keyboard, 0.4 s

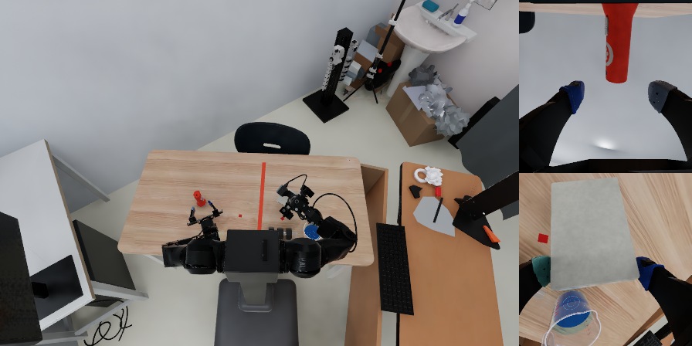R 139 1159 475, 4 91 42, 66 -34 67, 85. L -295 1190 469, -37 16 91, -93 1 -38, 70. Camera 1292, -2 88 47, 100 2 0

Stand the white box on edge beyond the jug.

R> d46 r18 s9 k5 q4 l9 x41
